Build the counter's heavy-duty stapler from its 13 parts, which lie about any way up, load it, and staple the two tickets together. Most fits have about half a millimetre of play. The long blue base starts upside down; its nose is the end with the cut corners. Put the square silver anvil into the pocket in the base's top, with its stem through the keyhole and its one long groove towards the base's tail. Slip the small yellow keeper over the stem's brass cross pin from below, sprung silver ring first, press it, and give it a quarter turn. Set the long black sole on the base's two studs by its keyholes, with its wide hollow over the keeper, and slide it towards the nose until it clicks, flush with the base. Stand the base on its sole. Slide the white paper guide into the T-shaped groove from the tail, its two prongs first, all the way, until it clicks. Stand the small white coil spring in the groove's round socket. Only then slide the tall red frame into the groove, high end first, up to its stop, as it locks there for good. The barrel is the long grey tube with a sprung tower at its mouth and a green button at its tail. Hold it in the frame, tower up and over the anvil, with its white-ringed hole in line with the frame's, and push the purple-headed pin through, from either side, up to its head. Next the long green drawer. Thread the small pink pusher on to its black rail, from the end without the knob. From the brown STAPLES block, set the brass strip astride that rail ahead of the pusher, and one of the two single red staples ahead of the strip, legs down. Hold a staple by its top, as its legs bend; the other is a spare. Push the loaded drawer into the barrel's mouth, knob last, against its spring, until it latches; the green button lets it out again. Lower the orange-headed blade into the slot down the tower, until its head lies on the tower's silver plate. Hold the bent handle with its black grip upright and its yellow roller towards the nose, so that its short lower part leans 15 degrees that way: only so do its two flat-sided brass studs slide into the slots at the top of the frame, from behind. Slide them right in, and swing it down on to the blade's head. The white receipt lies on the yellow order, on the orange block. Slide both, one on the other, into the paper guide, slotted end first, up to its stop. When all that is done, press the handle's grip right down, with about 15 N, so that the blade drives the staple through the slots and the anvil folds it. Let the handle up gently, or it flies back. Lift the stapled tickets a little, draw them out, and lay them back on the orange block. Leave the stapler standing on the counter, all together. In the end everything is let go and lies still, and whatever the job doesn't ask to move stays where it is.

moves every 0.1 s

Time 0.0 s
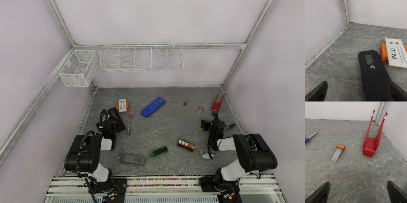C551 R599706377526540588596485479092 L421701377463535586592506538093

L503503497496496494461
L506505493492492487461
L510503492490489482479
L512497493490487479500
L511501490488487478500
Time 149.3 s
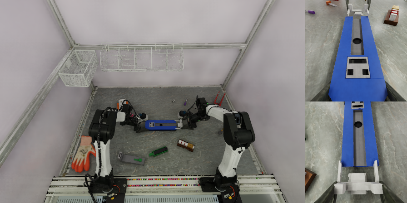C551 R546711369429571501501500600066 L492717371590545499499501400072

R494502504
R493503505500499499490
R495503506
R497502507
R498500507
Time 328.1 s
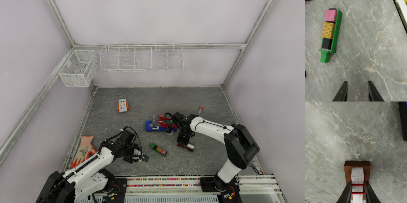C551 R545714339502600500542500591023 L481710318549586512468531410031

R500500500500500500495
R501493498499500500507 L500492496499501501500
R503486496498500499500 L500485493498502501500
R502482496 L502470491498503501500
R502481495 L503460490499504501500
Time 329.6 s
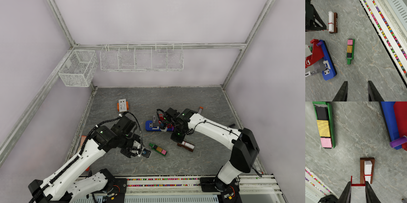C551 R532695335498600503544498590023 L486671312552585507457533416031

R472506485496504498500 L496483489497502503500
R472509486496505498500 L496487491497501503500
R468510487497505499500 L496489492497501503500
R460512485497504499500 L498485493498501503500
R469512488497503499500 L499488495
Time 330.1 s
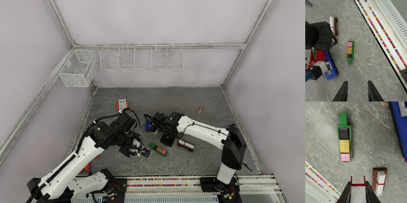C551 R518696330498600502546499589023 L486664310551586504454531417031

R469515491498504499500 L499491496499501502500
R469517494499505500500 L499494497499500501500
R465518495499504500500 L500493499
R468522495 L500495499
R474522498499502500500 L499497499
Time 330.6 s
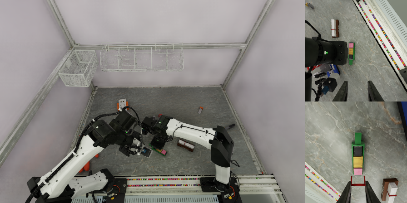C551 R507699328497600502549499587023 L487661310551586504454532417031

R480522501 L499500498
R486518501 L499500498
R490517502 L499500498
R493517503
R495518504
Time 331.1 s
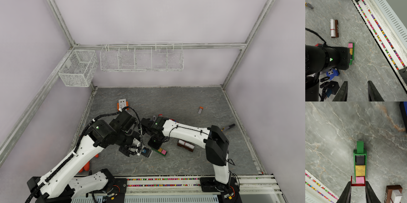C551 R503702329496600503551500586023 L487661310551586503453531417031

R497518503
R498520503
R500521502498498498500
R502523502498498497500
R503523501497499496500
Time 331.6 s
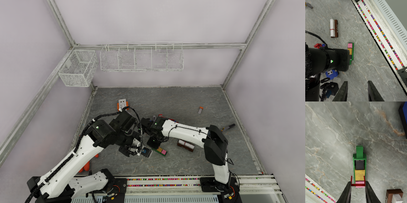C551 R502704330495600504551500586023 L486661309551586503454530417031

R504521499497498496500
R503519498497498496500
R503517498498498497500
R503517498498498497500
R503517498498498497500
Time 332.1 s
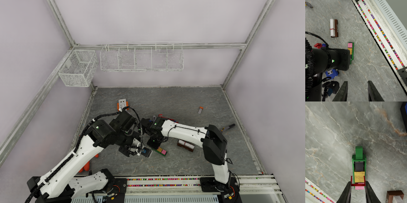C551 R502706331496600503551500586023 L486661310550586503454530417031

R503515498498498497500
R502510499
R501504499
hold
hold
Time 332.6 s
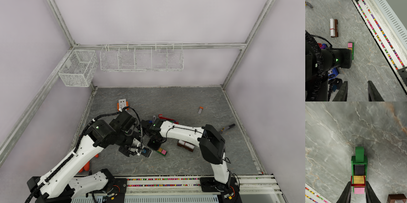C551 R503709330498600502550499587023 L486661310550586503454530417031

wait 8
R499500501
R499503502500499500500
R499504502
R499506503
R499507502
R500508502498499500500
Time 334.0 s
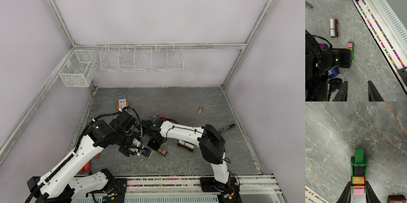C551 R503710331498600502549499587023 L486661310550586503454530417031

R500507501
R499507501
R499507500
R499506499
R499506499
R499506500
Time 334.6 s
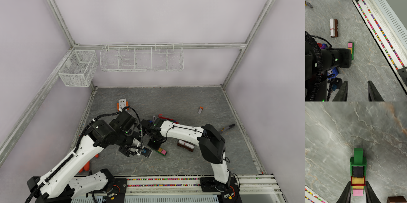C551 R503710331497600501549501587023 L486661310550586503454530417031

R499506500
R499503500
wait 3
R501494498501501499500
R502490495
R502487494
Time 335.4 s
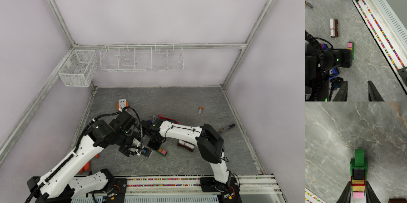C551 R503712331498600500548501588023 L486661310550586503454530417031

R501485494
R500485495
R498485496502501502500
R496487501503501503500
R496489504503502503500
R496490505503502503500
R497492505503502503500
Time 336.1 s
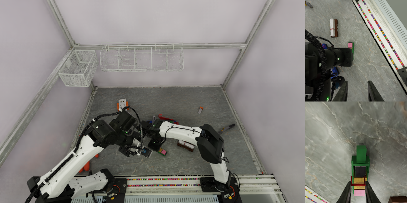C551 R504712329500600499548501588023 L486661310550586503454530417031

R497493506503501502500
R497495505503501502500
R498496505
R499497505
R500499505
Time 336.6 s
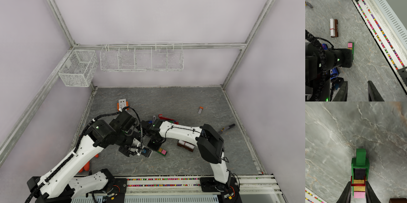C551 R503712330499600500548501588023 L486661310550586503454530417031

R501499504
R501499503
R502499502
R502498502
R502498502
R502498502
R502498502
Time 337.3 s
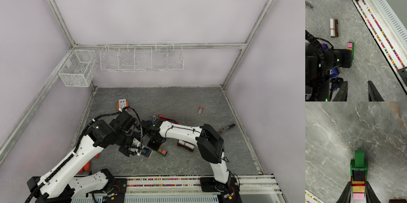C551 R503712331498600501549501587023 L486661310550586503454530417031

R502498501
R501498501
R500498501
R500497501
R500497500
R500497500
R500493496499500500500
R501489492
R500486490
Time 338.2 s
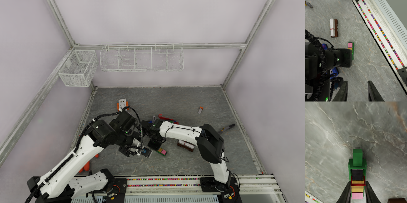C551 R504712331499600501549500587023 L486661310550586503454530417031

R498483490499500502500
R497485492
R496488493
R495494497
R495497500
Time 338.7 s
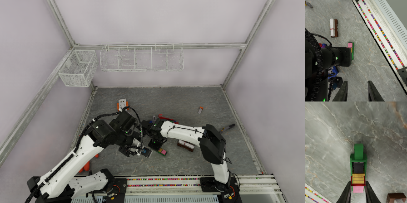C551 R504710330499600501549500587023 L486661310550586503454530417031

R495498501
R495500502
R494501502
R494503502
R494504502
R495505503
R496507503
R496507501
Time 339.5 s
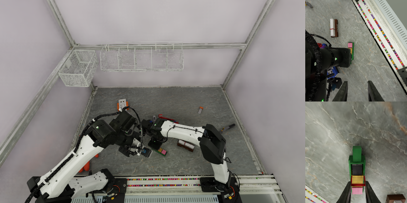C551 R504710331498600502549500587023 L486661310550586503454530417031

R496507500
R497507499
R497507498
R497507498
R497507498
R498507498
R498506499
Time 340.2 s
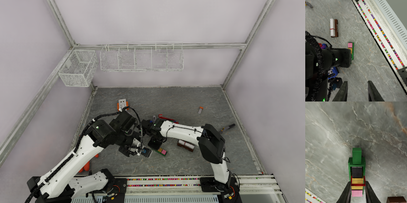C551 R503711331498600501549500587023 L486661310550586503454530417031

R498502499
hold
R499498500
R499498501
R499498501
R499498500
R499498501
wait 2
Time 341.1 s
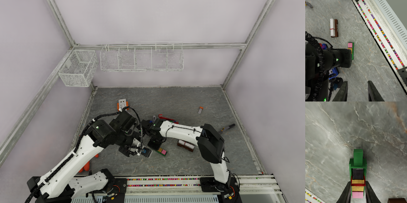C551 R503711331498600500549501587023 L486661310550586503454530417031

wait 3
R500501500
R499502500
R499503500
R499504500
R499505500
R500505500
R500505500
R500505500
R500505499
R501505499
R501505499
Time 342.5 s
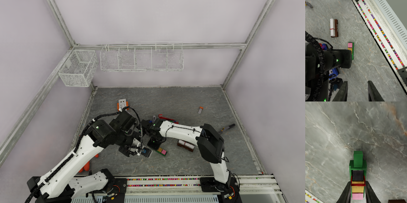C551 R502712331497600501549501587023 L486661310550586503454530417031

R502504499
R502504499
R503504499
R502503499
R502502499
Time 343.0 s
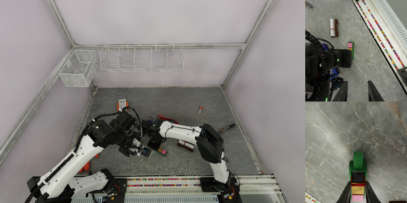C551 R503713331498600501549501587023 L486661310550586503454530417031

hold
hold
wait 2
R499501500
R498504501
R498505501
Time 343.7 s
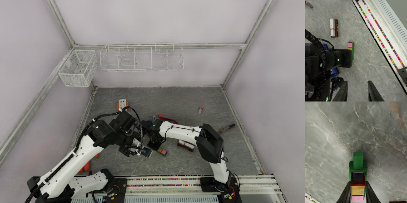C551 R503713331498600501549501587023 L486661310550586503454530417031

R499507501
R500508500
R501508500
R500505500
R499503500
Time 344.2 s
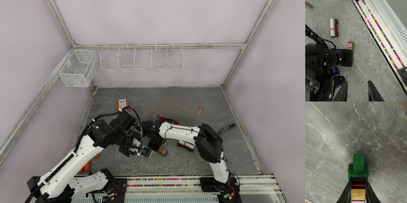C551 R503716331498600500549501587023 L486661310550586503454530417031

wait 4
R500500500
hold
hold
hold
R500499500500500500519
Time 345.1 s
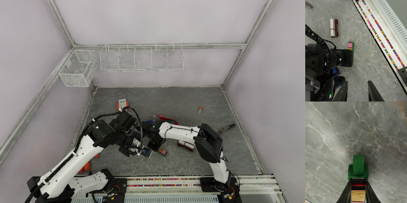C551 R503716331498600501549501587023 L486661310550586503454530417031

R500499500500500500519
R500499500500500500512
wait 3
R502489499499500499500
R505480497
R506466501499497501500
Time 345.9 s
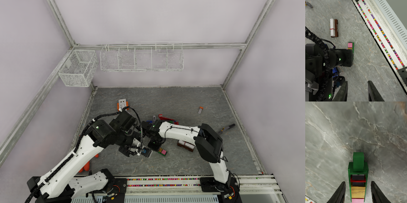C551 R503715331500600499548501587041 L486661310550586503454530417031

R508455504500494504500
R506456504501494506500
R510451509502493509540
R512450513503491511540
R513450515503490512530
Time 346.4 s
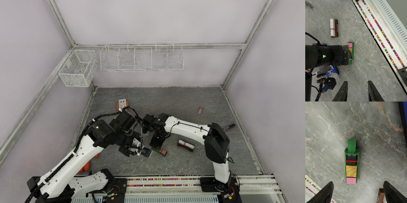C551 R508703334495600499544503590083 L486661310550586503454530417031

R517452520504489513510 L501505505499501499500
R519455522505487514505 L503510509498502497500
R521459523505487514500 L505514511497503496500
R524466525505486513500 L504525516494504496500
R525474524505485513500 L504532520492504496500
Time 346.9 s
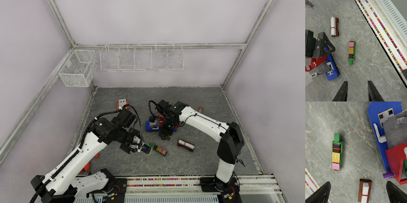C551 R516691344483598502536505593090 L487664313551586502454530417031

R525479524505485512500 L503537523491505495500
R525486524506484513500 L503537523491506494500
R522489525507484513500 L503535523492506493500
R522492525507484514500 L503534523492506493500
R512491518507486512500 L503525515494505493500
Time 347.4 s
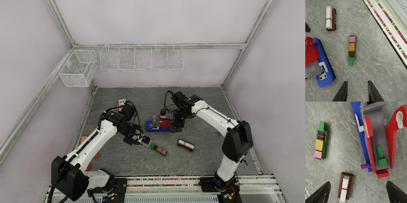C551 R530690355473596501525506597090 L486679325553585492453521414031

R510496518507486512500 L503526514493505493500
R511502519507486513500 L503528514492505493500
R513508521507485513500 L502535517489504494500
R510507518506488511500 L501528511490503495500
R505513517506488511500 L503527510491503494500
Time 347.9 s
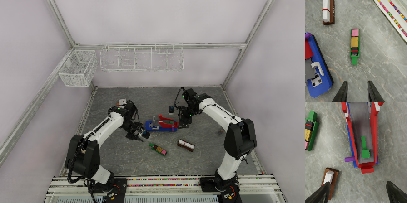C551 R540693364462592503514503599090 L486692335555582483450515414031

R502521516505487511500 L504528510490503493500
R502525515505487511500 L505532511488503493500
R502526515505490510500 L507531509488502494500
R500522512505492509500 L509522506491502494500
R496517510505493508500 L510515504492501494500
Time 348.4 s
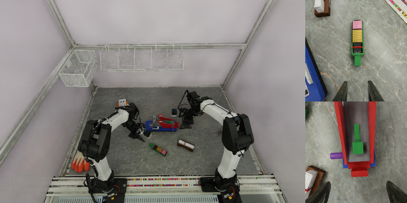C551 R543704368455589501506502600090 L488705340556579473448507415031

R495511508504494506500 L508509501493500495500
R492508503503496505500 L508508497493499496500
R490506499501496504500 L508507493493499496500
R489506496500497504500 L507507491492499497500
R491505497499498504500 L506507490491499498500
